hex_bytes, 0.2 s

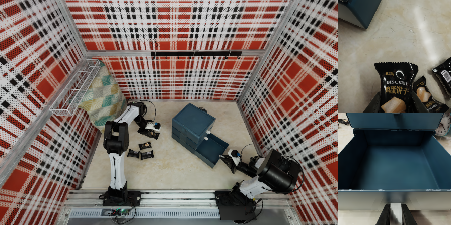R 343 856 337, -69 38 62, 66 -1 75, 13. L -120 817 488, 46 86 -20, -33 -5 -94, 34. Camera 895, 0 77 64, 100 0 0

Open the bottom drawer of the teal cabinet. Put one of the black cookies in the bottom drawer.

7FB800801800800800FFF80A8037FA800800800A52
